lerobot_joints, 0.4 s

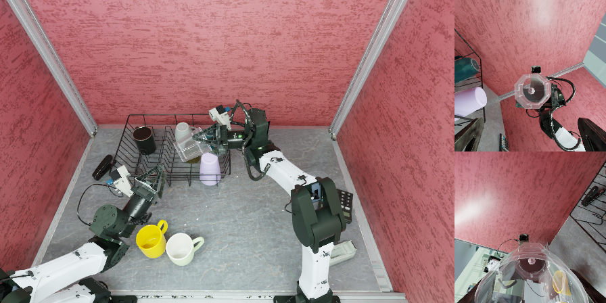R joints 22 111 86 25 -73 66, 398 24 304, -7 100 -1, 39 2 -92, 79. L joints -31 64 18 60 -1 -72, 306 127 273, 84 -48 23, -35 -16 93, 99. Camera -107 -58 879, 63 -1 -78, 0 -100 1
{"right_j1.pos": 21.5, "right_j2.pos": 111.1, "right_j3.pos": 86.0, "right_j4.pos": 25.3, "right_j5.pos": -72.6, "right_j6.pos": 66.2, "right_grip.pos": 80, "left_j1.pos": -30.7, "left_j2.pos": 63.6, "left_j3.pos": 17.8, "left_j4.pos": 60.3, "left_j5.pos": -0.5, "left_j6.pos": -72.1, "left_grip.pos": 99}

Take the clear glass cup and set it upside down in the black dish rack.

{"right_j1.pos": 23.1, "right_j2.pos": 114.2, "right_j3.pos": 84.9, "right_j4.pos": 39.3, "right_j5.pos": -71.1, "right_j6.pos": 77.8, "right_grip.pos": 39, "left_j1.pos": -36.8, "left_j2.pos": 68.6, "left_j3.pos": 17.9, "left_j4.pos": 64.8, "left_j5.pos": -10.0, "left_j6.pos": -74.0, "left_grip.pos": 100}
